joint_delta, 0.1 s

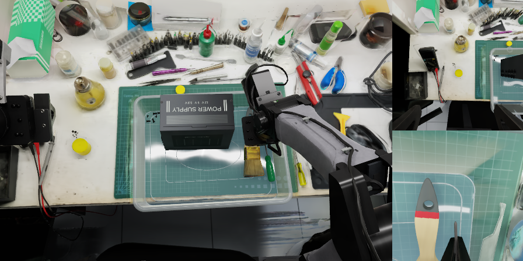R joints 16 101 58 -37 10 11, 325 -162 19, 20 -12 -97, 6 -99 13, 4. L joints 13 76 100 -85 6 12, 271 281 316, 47 2 -88, 1 -100 -2, 91. Camera 63 12 812, 33 -1 -94, -3 -100 0

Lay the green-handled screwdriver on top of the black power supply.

R503510511474497494496 L500500500500500500501
